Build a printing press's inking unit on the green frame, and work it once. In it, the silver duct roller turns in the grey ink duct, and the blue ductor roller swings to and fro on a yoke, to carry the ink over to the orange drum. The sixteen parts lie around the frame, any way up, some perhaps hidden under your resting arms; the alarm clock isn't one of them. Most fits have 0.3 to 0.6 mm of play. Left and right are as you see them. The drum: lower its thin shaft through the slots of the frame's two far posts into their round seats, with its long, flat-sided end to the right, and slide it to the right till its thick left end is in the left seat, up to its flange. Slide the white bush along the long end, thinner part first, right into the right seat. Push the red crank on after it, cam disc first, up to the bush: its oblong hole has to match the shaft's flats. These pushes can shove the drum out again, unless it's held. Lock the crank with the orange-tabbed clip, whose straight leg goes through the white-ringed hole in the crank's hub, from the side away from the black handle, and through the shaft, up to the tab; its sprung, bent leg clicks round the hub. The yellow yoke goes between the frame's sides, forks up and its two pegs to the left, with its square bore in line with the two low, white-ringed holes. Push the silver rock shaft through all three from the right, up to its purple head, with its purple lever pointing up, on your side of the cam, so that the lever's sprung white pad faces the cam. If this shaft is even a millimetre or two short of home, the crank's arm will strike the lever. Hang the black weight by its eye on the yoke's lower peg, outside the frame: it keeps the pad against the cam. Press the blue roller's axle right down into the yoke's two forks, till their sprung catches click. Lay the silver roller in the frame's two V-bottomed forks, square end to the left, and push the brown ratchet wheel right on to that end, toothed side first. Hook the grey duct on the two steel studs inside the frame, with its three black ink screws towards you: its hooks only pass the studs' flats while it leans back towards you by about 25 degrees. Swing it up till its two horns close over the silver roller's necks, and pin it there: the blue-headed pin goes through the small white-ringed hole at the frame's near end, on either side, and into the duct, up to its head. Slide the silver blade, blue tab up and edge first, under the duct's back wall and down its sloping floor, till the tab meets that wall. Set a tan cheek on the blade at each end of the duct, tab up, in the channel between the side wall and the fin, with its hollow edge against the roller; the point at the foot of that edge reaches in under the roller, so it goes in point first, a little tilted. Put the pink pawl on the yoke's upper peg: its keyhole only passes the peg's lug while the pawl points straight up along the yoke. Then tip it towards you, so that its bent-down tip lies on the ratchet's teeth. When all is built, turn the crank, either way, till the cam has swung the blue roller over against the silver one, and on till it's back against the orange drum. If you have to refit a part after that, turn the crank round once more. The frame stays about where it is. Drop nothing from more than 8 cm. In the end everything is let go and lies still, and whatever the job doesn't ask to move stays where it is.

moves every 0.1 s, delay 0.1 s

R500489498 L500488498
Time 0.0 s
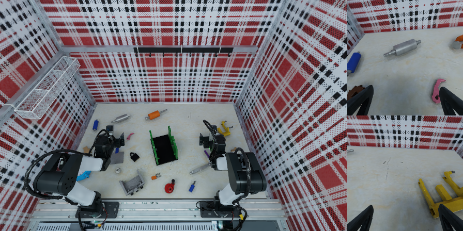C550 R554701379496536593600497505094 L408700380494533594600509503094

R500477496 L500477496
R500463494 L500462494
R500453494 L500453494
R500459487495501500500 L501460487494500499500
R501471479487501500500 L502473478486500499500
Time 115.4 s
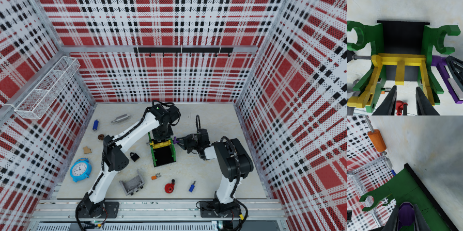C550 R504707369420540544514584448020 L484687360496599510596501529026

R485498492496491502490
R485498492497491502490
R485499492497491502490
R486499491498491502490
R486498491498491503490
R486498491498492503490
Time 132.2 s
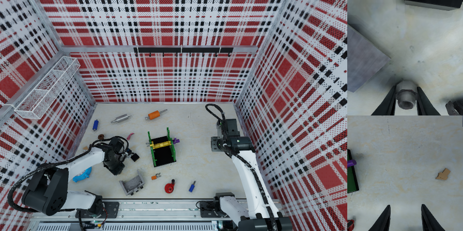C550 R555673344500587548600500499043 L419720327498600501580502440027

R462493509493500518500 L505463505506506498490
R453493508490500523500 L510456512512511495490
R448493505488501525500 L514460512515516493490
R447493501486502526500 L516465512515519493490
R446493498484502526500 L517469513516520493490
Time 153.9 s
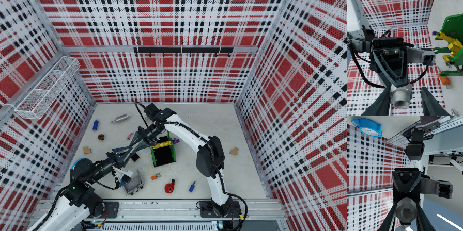C550 R451657328425535444562510422027 L452658329577499563495599509043

R500502499 L501494499503501499500
L501494499503501499500
L501494499503501499500
L501494499503501499500
L501494499503501499500
L501494499503501499500
L501494499503501499500
L501494499503501499500
L501494499503501499500
L501495499503501499500
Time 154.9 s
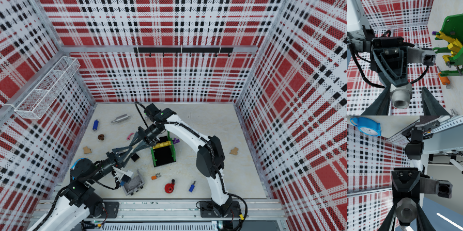C550 R451657328425534444563510423027 L452658329577498563495599509043

L501496499
L501497499
hold
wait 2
R508502508507502500490 L492500492
R516504514514503501490 L483500485
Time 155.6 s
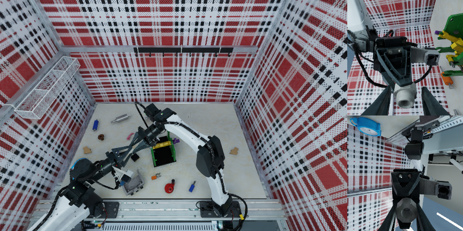C550 R451657328425534443563510423027 L452657329577496564496599511043

R524504520521504501490 L479502480
R531500525528505501490 L482506478497503501500
R536495526532505501490 L489510484494505501500
R537492523533504501490 L492513491489504501500
R537493520533503500490 L499508507485502499500
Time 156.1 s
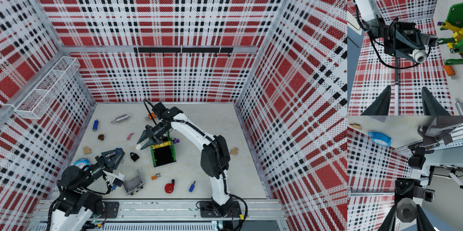C550 R461661336422546456559528424027 L442656326573495568495599513043

R536496520532503499490 L505502521481499496500
R527497516526502498490 L507498522484498496500
R528497517527501497490 L505497528485495495500
R531497519529501497490 L501491531488492494500
R538498519530501495490 L501489539486490494500
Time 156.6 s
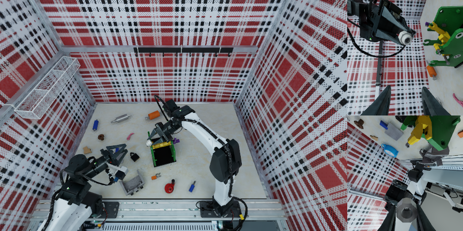C550 R472663341423557471559545433027 L444661335572510569496599489043

R540496520531502495490 L502492544484489493500
R531493517527501496490 L501493535488490494500
R531495515526500494490 L501495534489490494500
R532496516527500493490 L501496535488490494500
R530497515524500493490 L502493532490491494500
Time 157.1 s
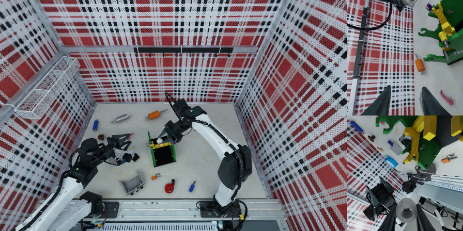C550 R484664345427567486562556445027 L445664350563524574502595468043

R533495515525500492490 L502496536489491493500
R534495515526499492490 L503502537487490494500
R532496513524500492490 L503497533489491494500
R534496513524500490490 L503498535488491494531
R536495514525499489490 L503501536487491494531
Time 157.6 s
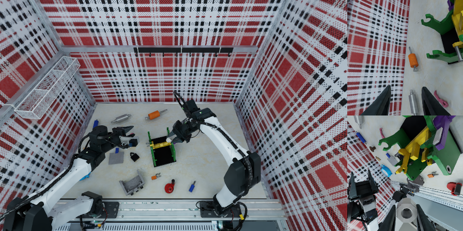C550 R496666347434575499568560458027 L446668365556536575509587452057

R533495514523499490490 L504504532487492494517
R536495513523499489490 L503509533485491495500
R538496512524499487490 L503512533483490495500
R535495511522499488490 L502510531484491495500
R537495511522499487490 L502513532483490495500
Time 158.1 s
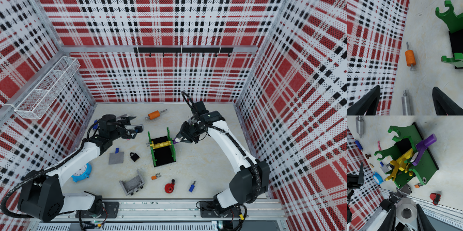C550 R508668349443581512576558470027 L448672380550546573518577439074

R538495511522498485490 L502516532482490495500
R536496510521498486490 L501514531483491496500
R538495508521498484490 L501517531482490496500
R540495507521498483490 L500520531481490496500
R537495508519499484490 L500518529483490496500
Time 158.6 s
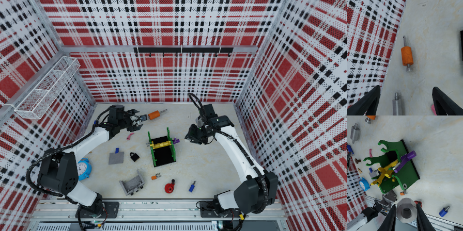C550 R520670349455586524585550482027 L450678394545558568528563428074

R538495507518499484490 L499524529482490496500
R538495507518498483490 L498527528481490496500
R539495506517498482490 L499527529481490496500
R539494504517498481490 L499531528481490496500
R539494503516498481490 L500533526480490497500
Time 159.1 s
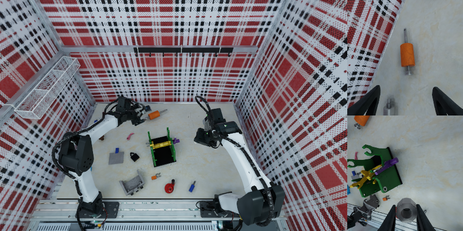C550 R532672347468589533593536491027 L452687408541568561538548421074

R540495502515499481490 L500533526480491497500
R540495501514499481490 L501532523482492497500
R537494501513499481490 L501531516484493498500
R533493502512499482490 L501528509487494498500
R529492503512499484490 L502523506489496498500
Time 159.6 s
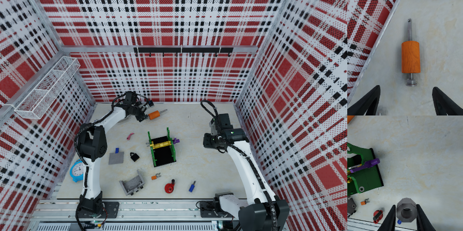C550 R543674344483590539598519498027 L453698419538576553546534418074

R524492504510500487490 L501517503491497499500
R522492504510501489490 L502514503493498499500
R520491505509501490490 L503512502495498499500
R519491504509502490490 L503513501496499499500
R518490505509502491490 L504513501496499499500
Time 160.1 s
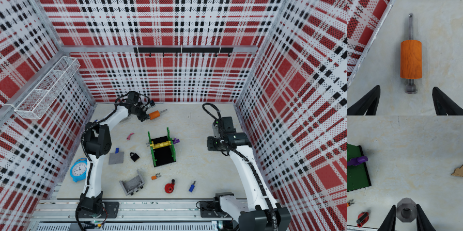C550 R549675343491590542600510501027 L454702422537578550549530418074

R518490504509502491490 L505512502497499500500
R519490504508502491490 L506511504
R517490504508502491490 L505509504
R514490505508502493490 L504507503
R511490505507502494490 L503505501
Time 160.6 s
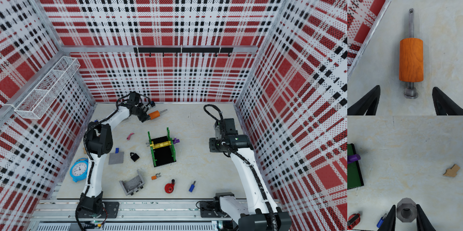C550 R552675342496590543600504502027 L454705423536579550549529418074

R510489507507503495490 L503503500
R510489507507503496490 L504503500
R509489507507503496490 L504503500
R509489507507503496490 L503503500
R508489507507503497490 L504503499
R508489507507503497490 L503503499
R508489507507503497490 L503503499
R508489507507503497490 L503503500
R508489507507503497490 L504503499
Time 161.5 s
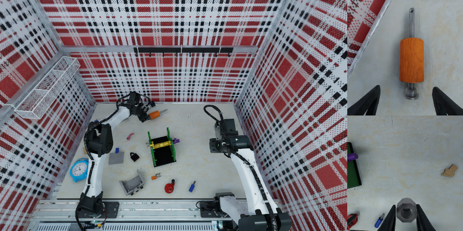C550 R553675342497590544600502502027 L454705423536579550549529418074

R507490506507502497490 L503503500
R505492505505502497490 L503503499
R503495503503501498490 L503503499
R502498502 L504503499
R501498502 L503503499
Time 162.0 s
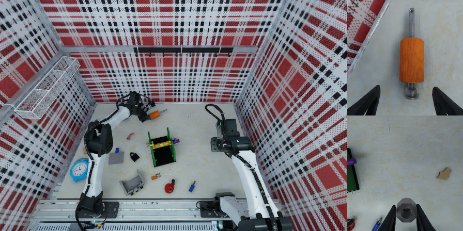C550 R554673343500588548600500500027 L454705423536579550549529418074

R501498502 L503503499
R501498502 L503503500
R501498502 L504503499
R501498502 L504503499
R500498502 L504503499
R500498502 L503503500
R500499501 L503503499
L503503499
L503503499
L503504499
L508511502
L513517504498501499500
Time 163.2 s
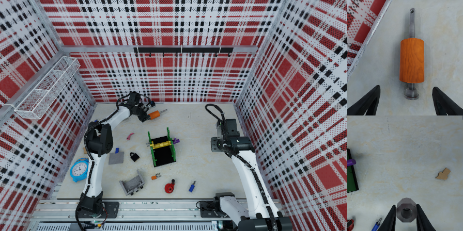C550 R555673343501588548600499500027 L454705423536579550550529418074

L513518504
L513518504
L511514505
L511509507
L510508506
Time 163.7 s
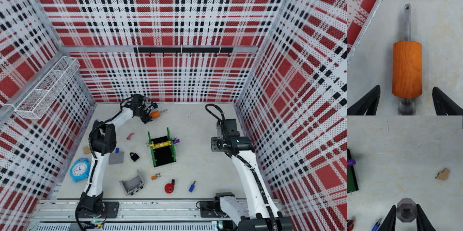C550 R555673343501587549600499500027 L458712425537580548549527417074

L508509505
L507509505
L507509505
L507509505
L506507504
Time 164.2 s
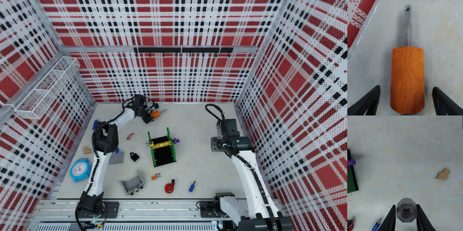C550 R555673343501587549600499500027 L459715427537579548549527417074

L505505502
L504504501
L503503500
L503503500
L503502500
L503503500
L503503500
L503503500
L503503500
L503503500
L503502500
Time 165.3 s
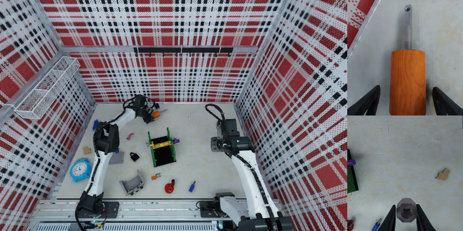C550 R555673343501587549600499500027 L460715428537579549549527417074

L503502499
L501501499
hold
hold
L500501499500501500460
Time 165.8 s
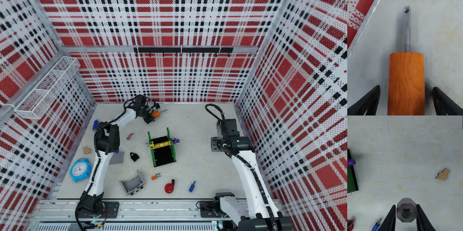C550 R555673343501587549600499500027 L461716428537579548549527417074

L500501499500501500460
L500501499500500500460
L500501499499501500460
L500501499499500500460
L500501499499501500460
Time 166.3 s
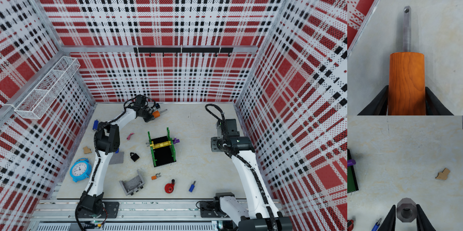C550 R555673343501587549600499500027 L461716428537579548549527417048

hold
hold
hold
hold
hold
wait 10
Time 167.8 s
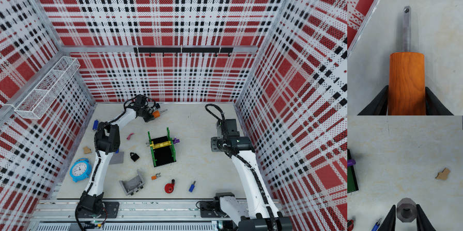C550 R555673343501587549600499500027 L461716428538579548549527417048

L500488498
L500475498
L502458490501501500490
L505442484504502500490
L509430471507504500490
L510430477509503500490
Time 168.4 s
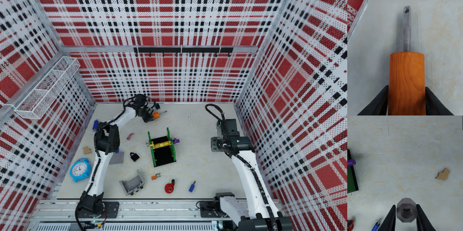C550 R555673343501587549600499500027 L460713421536584541547521414048

L513419474512504499490
L514421470514505499490
L512430456512506501490
L512436456512505501490
L512440462513505500490
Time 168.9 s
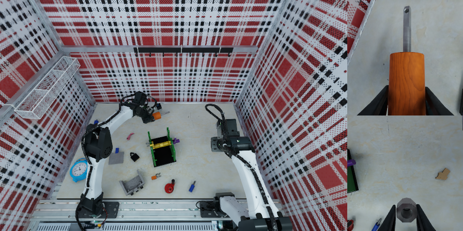C550 R555673343501587549600499500027 L467694405540582540538525411048

L510446467513504500490
L503459480512501500490
L503462480512501500490
L505463476512502500490
L507461469513503500490
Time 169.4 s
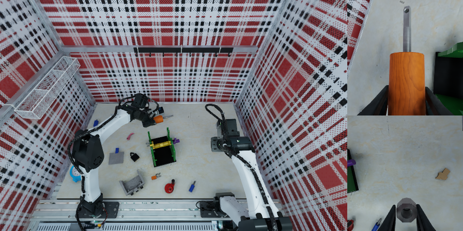C550 R555673343501587549600499500027 L470687391541582540531528409048

L510461468514503499490
L509464473515503498490
L506470483514501498490
L502477490513500498490
L500481494513499498490
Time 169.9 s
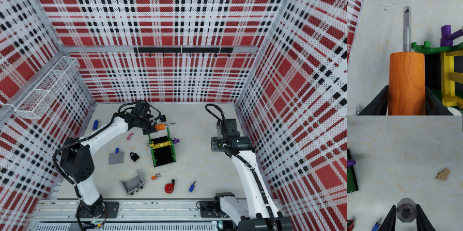C550 R555673343501587549600499500027 L474683377543581539523532408048

L499482495512498497490
L499479497512498497490
L500476501513498496490
L499476504513498496490
L497479505512498496490
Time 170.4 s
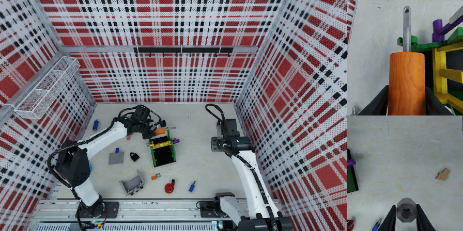C550 R555673343501587549600499500027 L473686373542581540522534409048

L496481506511498496490
L495483505510498497490
L495482505509498497490
L496482504509498497490
L497482504508498498490
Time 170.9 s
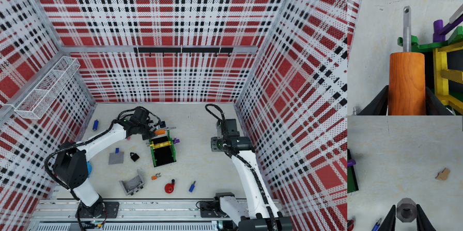C550 R555673343501587549600499500028 L473687373544579542522536409048

L497481504508498498490
L497481504507498498490
L496481504508498498490
L496481504508498498490
L497481504507498498490
L497481504507498498490
L497481504507498498490
L497481504507498498490
L497481504507498498490
L497482503507498498490
L498485503506498498490
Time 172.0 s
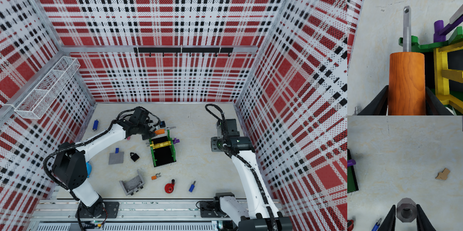C550 R555673343501587549600499500028 L473684373544578545523538410048

L499491504505499498490
L500496505503499499490
L500498504
L501497504
L501497504
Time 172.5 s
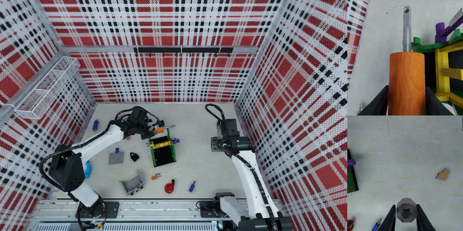C550 R555673343501587549600499500028 L472683373544577546523540411048

L501497504
L501497504
L501497504
L501497504
L501497503
L501498502
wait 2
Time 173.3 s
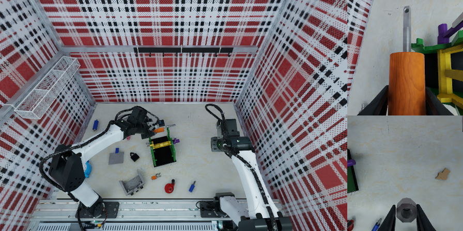C550 R555673343501587549600499500028 L472682374544576548524542412048

hold
L500503501501500499490
L500506501502501499490
L500507501
L499506501503501499490
L499504503504501498490
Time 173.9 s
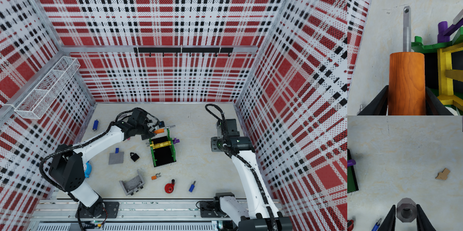C550 R555673343501587549600499500028 L472685374545575548524542412048

L496503502503501498490
L493500501
L493497501
L494497499
L498500499
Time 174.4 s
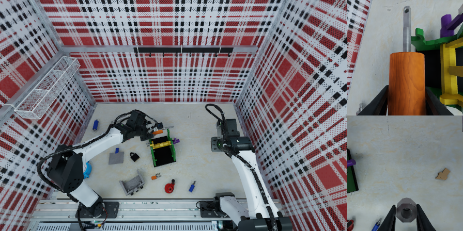C550 R555673343501587549600499500028 L470687374545574550524544414048

L499504498
L499507499
L499509499
L500510499
L500511499
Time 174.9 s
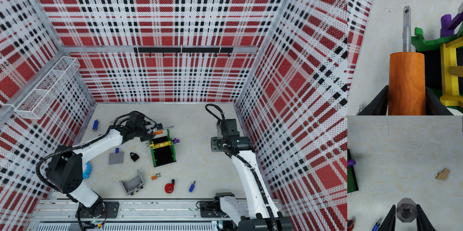C550 R555673343501587549600499500028 L470688374546573551524545414048

L500512500
L501513500
L501515500
L501517501
L501514502
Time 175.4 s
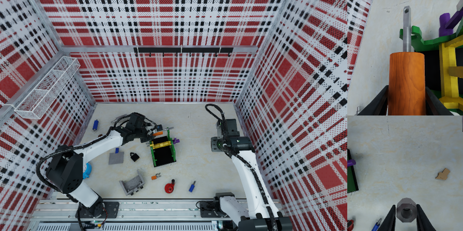C550 R555673343501587549600499500028 L470690374547572551524545414048

L501512502
L501512502
L501512501
L501512501
L501512501
L501512502
L501512501
L500511501
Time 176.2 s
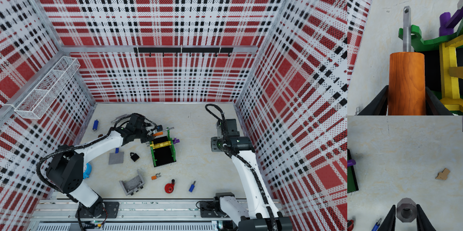C550 R555673343501587549600499500028 L470691374547572551524545414048

L500508501
L500508501
L500508500
L500508501
L500508501
L500508501
L500508501
L500508501
L500506500
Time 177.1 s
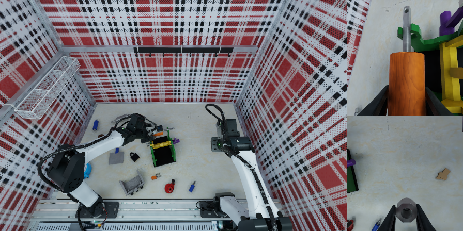C550 R555673343501587549600499500028 L471692374547572551524545414048

L499504500
hold
hold
hold
L500501500500500501490
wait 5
L502500500
L504499500
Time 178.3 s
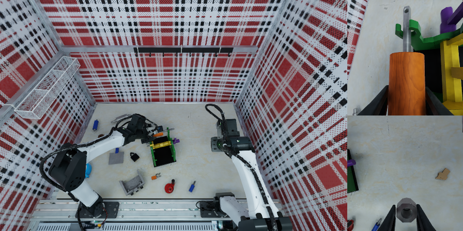C550 R555673343501587549600499500028 L470693374546573550524545414048

L505499501
L506497502
L507497502
L508497502
L508497502
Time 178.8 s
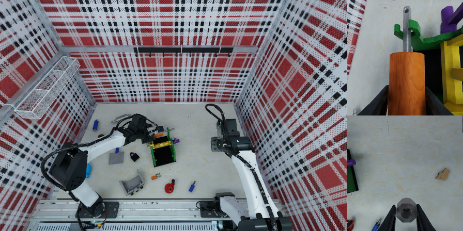C550 R555673343501587549600499500028 L471694375545573550523545414048

L508496503
L508496503
L508496503
L507496503
L507496503
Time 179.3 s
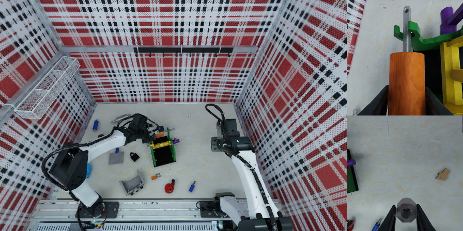C550 R555673343501587549600499500028 L471694375545574550523545413048

L507497503
L507497503
L508497503
L507497503
L507498501501501499490
L507499499500501498490
L506498501501501499490
L504498504502500499490
L505490509505499498490
L506482513508499496490
L509481511508500496490
L512480508507502495490
L512488501503503495490
L512494496500503496490
L512495495500503496490
L510500493498503498490
L508505492497503499490
L507507491496502499490
L506503496499501499490
L505499502501501499490
L507496502502501498490
L508494502502501497490
L508494502502501497490
L508494502502501497490
L508494502502501497490
L508494502502501497490
L508494502502501497490
L507494502502501498490
L507494502502501498490
L507494502502501498490
L508497500501502498490
L509499498500502498490
L507499501501501498490
L505497505502500499490
L506488511506499497490
L507478517510499496490
L511477513509501495490
L514475509508502493490
L514485501504503495490
L515494493499504496490
L514494493499504496490
L511502490497504497490
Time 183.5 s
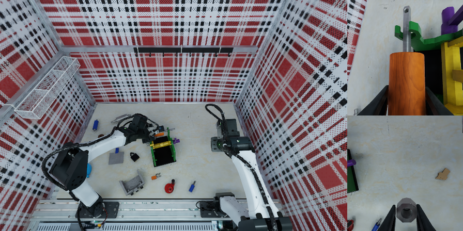C550 R555673343501587549600499500028 L472694375545574551523545414048

L509508488495504498490
L508510487494503499490
L507504494497502499490
L505499501500501498490
L507496501501501497490
L509493501502502497490
L509493501502502497490
L508493501502502497490
L509493501502502497490
L509493501502502497490
L509493502502502497490
L508493502502502497490
L509493501502502497490
L509493501502502497490
L506494501501502497490
L504495500
L501496500501501498490
L499498499
L497499499500501499490
L494500498
L491500497500500500490
L488500496
L486500495
L484499493
L484499493
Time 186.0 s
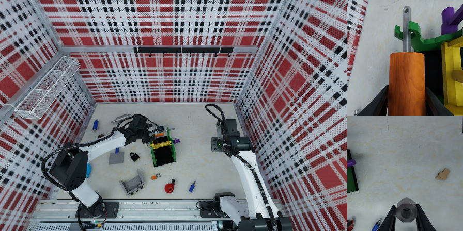C550 R555673343501587549600499500028 L472694375546572551523546414048

L481500493
L479500492
L480500492
L483500494
L486500494498499502490
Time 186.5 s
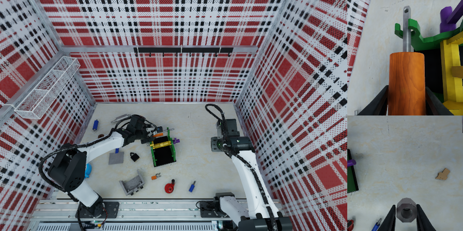C550 R555673343501587549600499500028 L470694374548571551522547414048

L486500494498498502490
L486500494498498502490
L486500494498498502490
L486500494498498502490
L486500494498498502490
L486500494497498502490
L486501495497498503490
L488503497497498504490
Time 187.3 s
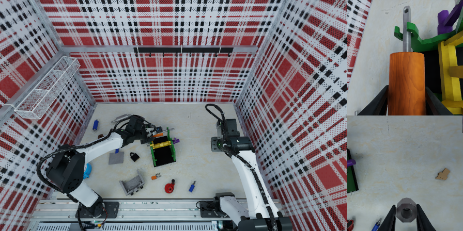C550 R555673343501587549600499500028 L470693374549570551523546414048

L489503498497498504490
L489503498498498504490
L491503499498498503490
L493503499498498503490
L495503500498498504490
L496503501498497504490
L498502501498497503490
L501502501498497503490
L500502502498497503490
L500502502498498503490
L501502502498498503490
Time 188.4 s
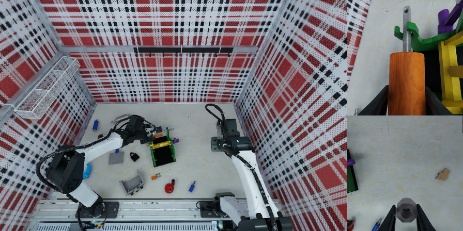C550 R555673343501587549600499500028 L470693374548571552523546415048

L501502502498498502490
L500502502498498502490
L501502502498498502490
L501502502498499502490
L501502502498499502490
L501502502498499502490
L500502502498498502490
L500502502498498502490
